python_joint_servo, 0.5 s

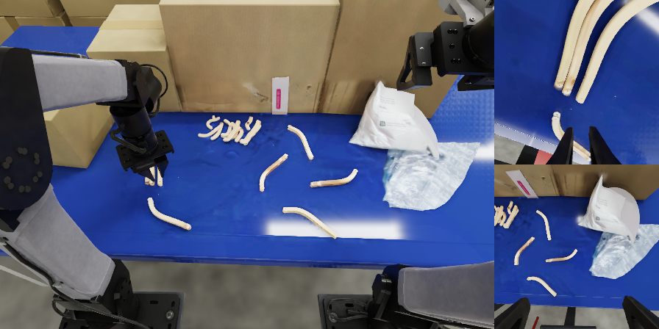R joints -13 76 98 -85 -7 -11, 273 -271 310, 46 3 -89, 1 -100 -3, 92. L joints -3 96 63 -58 1 -33, 278 217 57, -4 0 -100, 50 -87 -2, 18. Camera -75 3 562, 60 1 -80, 1 -100 -1
right.servo_j([-0.232, 1.329, 1.710, -1.475, -0.117, -0.201])
right.gripper.move(0.092)
left.servo_j([-0.059, 1.681, 1.102, -1.019, 0.015, -0.580])
left.gripper.move(0.018)

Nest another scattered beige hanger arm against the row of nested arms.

left.servo_j([-0.138, 1.442, 0.865, -0.998, 0.018, -1.072])
left.gripper.move(0.017)
